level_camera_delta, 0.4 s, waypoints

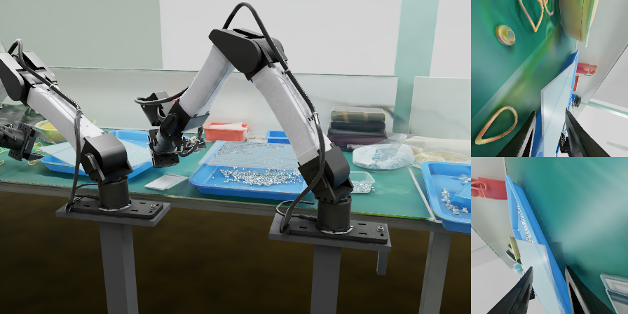R -213 378 1181, -31 59 74, 22 81 -55, 45. L -550 377 1261, 59 46 66, 31 -89 34, 41. Camera 418, 0 30 95, 100 0 0

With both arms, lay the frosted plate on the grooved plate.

R502509508501500499499 L500500500500499499495
